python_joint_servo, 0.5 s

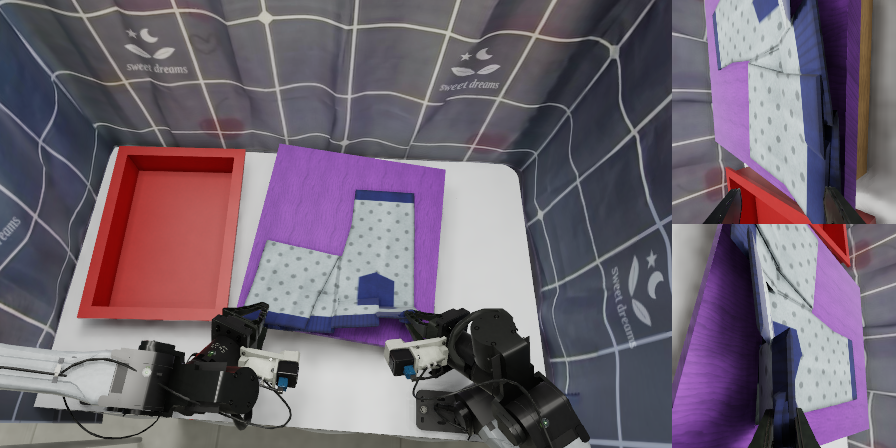R joints 33 14 26 -46 -14 -68, 136 -176 159, 55 63 -56, 70 2 71, 13. L joints -91 57 38 -37 -45 30, 115 75 157, 70 -40 -59, -61 9 -79, 50. Camera -37 -46 920, 40 1 -91, 7 -100 2
right.servo_j([0.570, 0.251, 0.453, -0.811, -0.240, -1.185])
right.gripper.move(0.013)
left.servo_j([-1.586, 1.000, 0.662, -0.654, -0.784, 0.515])
left.gripper.move(0.050)

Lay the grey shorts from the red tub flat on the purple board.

right.servo_j([0.517, 0.559, 0.689, -0.910, -0.280, -1.317])
right.gripper.move(0.000)
left.servo_j([-1.529, 1.027, 0.921, -1.040, -0.547, 0.386])
